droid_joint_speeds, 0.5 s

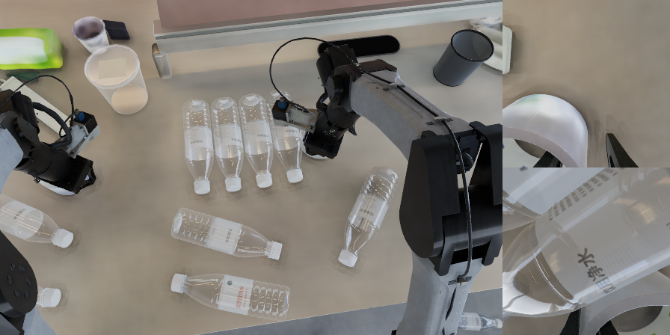R joints 4 125 94 -55 -11 -55, 425 -168 22, 5 20 -98, 86 -51 -6, 15. L joints 15 123 91 -50 8 44, 428 318 22, 17 -10 -98, -50 -87 1, 41. Camera 101 10 700, 40 -6 -91, -14 -99 0

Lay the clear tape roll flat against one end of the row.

[0.00, -0.01, -0.01, 0.02, 0.00, 0.00, 0.61, 0.00, 0.00, 0.00, 0.00, 0.00, 0.00, 1.00]
